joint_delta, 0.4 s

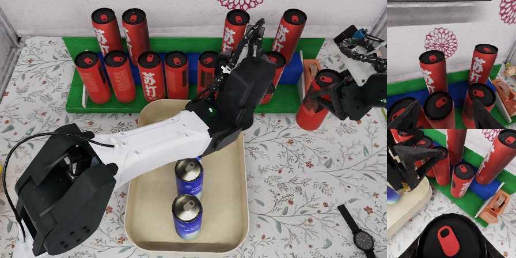R joints -7 82 73 -44 -33 -37, 369 -258 232, 57 47 -67, 65 -76 2, 55. L joints -51 126 97 15 -38 -8, 465 -112 222, 96 -21 -18, -21 -98 -2, 66. Camera -5 8 700, 52 -1 -86, 0 -100 1

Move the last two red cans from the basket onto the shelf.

R506736690544462468459 L547231225468633494499
